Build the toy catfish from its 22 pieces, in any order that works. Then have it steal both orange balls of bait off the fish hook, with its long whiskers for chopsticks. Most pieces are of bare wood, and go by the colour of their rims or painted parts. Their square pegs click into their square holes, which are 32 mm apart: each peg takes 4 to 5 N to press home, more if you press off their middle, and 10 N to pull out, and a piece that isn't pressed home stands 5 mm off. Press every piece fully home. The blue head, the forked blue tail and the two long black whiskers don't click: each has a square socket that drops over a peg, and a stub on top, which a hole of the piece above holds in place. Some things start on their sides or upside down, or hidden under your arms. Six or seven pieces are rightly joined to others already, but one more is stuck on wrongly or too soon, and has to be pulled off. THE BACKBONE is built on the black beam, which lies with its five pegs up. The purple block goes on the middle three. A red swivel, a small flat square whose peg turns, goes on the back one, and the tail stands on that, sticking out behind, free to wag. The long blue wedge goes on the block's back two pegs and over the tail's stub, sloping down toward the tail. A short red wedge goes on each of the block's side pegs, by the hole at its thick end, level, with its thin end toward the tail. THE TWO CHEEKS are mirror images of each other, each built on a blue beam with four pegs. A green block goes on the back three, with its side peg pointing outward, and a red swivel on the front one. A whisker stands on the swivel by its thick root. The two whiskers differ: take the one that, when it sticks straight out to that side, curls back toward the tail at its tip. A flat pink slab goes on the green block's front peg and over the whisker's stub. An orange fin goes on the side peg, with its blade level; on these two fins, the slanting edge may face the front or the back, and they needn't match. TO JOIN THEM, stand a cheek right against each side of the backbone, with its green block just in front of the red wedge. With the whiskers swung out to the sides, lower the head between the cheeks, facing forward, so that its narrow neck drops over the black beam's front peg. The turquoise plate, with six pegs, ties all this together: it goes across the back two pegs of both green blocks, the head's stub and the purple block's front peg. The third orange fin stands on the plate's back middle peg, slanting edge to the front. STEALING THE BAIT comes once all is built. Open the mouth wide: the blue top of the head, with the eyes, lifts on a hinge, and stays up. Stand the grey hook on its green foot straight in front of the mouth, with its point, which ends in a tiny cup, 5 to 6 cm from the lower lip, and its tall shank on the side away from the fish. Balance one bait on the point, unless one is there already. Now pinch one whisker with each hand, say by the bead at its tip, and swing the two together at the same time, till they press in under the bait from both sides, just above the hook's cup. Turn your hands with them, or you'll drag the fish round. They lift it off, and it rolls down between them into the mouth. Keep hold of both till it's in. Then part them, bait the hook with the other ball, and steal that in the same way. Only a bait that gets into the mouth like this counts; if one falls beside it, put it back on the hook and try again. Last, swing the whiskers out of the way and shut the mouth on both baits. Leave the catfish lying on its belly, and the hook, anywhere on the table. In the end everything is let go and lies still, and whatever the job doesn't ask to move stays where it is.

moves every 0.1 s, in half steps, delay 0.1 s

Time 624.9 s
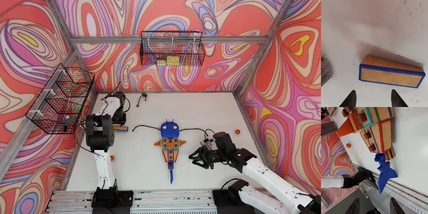C551 R537690320420560508554577466039 L428709378473596495592528528047

L514476513539398526500
L514476513541400525500
L513476511545400527500
L511474511547402527500
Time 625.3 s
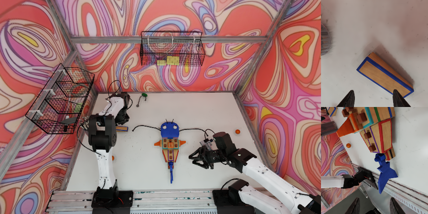C551 R537690320420560508554577466039 L431709379464593496561527575050

L511476509549402526500
L511478505551404526500
L506486503549410524500
L502496500547416525500
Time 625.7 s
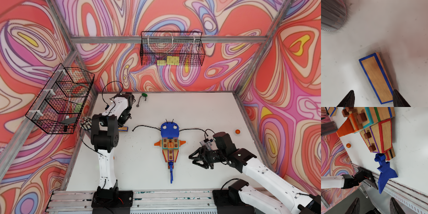C551 R537690320420560508554577466039 L433708380456590498520512597050

L490514499535440520500
L480526502524462515500
L483518508516482512500
L491506513511492509500
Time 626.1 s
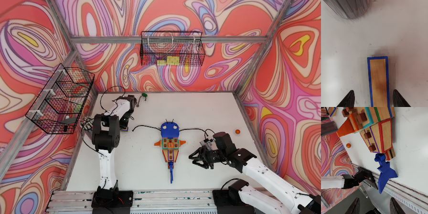C551 R537690320420560508554577466039 L432712378453588497501504600050

L494494515509494509500
L495490511505496509500
L495490507503498510500
L495490507503498508500
